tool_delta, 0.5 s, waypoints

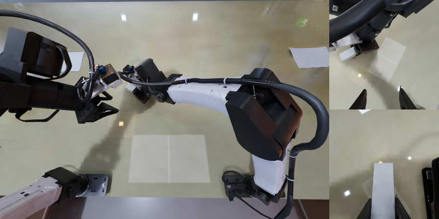R -127 515 315, -59 71 37, 56 3 83, 31. L -162 354 173, 49 83 25, 47 0 -88, 45. Camera 570, -1 92 40, 100 1 0

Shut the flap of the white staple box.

R493519503493498504469 L500500500500500501502
